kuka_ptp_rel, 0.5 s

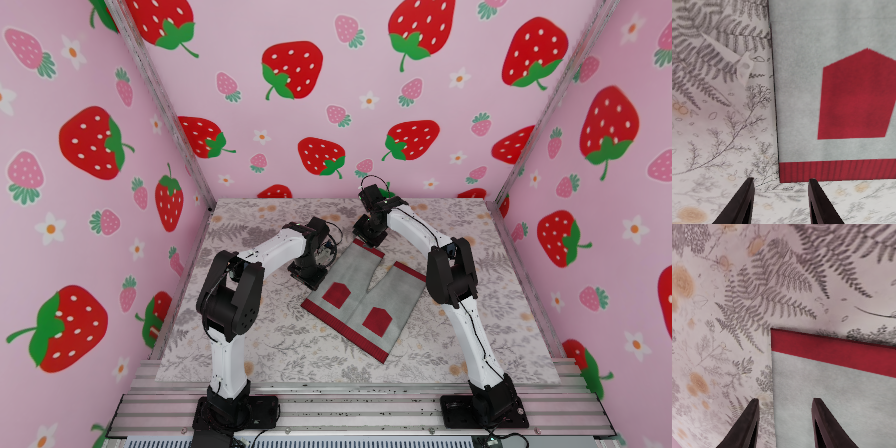R joints 26 143 129 -54 -8 64, 501 -30 62, 26 29 -92, -54 -75 -38, 36. L joints -27 113 83 -58 1 11, 332 134 62, 1 -4 -100, -60 -80 3, 38. Camera -127 52 896, 64 0 -77, 0 -100 -1

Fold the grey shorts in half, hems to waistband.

R: PTP_REL {A1 -0.13, A2 0.21, A3 0.61, A4 -0.53, A5 0.23, A6 0.01}
R: GRIP(37.4)
L: PTP_REL {A1 0.13, A2 0.13, A3 0.35, A4 -0.33, A5 0.08, A6 0.20}
L: GRIP(38.1)
